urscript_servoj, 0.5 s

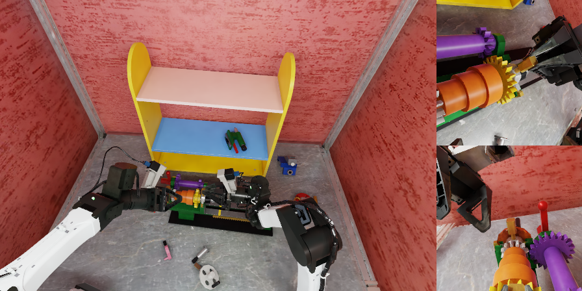R joints 23 114 49 69 -63 12, 342 6 185, 7 100 3, 99 -6 -13, 13. L joints -17 71 52 -25 37 -22, 291 108 213, 37 -75 -55, -36 -66 65, 71. Camera -60 -33 882, 66 0 -75, 4 -100 3
servoj([0.4076, 1.9951, 0.8599, 1.2113, -1.0965, 0.2023]) # right
rq_move(220) # right
servoj([-0.3007, 1.2429, 0.9099, -0.4308, 0.6470, -0.3795]) # left
rq_move(62) # left

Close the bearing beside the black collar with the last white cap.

servoj([0.4185, 1.9814, 0.8205, 1.1963, -1.0805, -0.0084]) # right
rq_move(255) # right
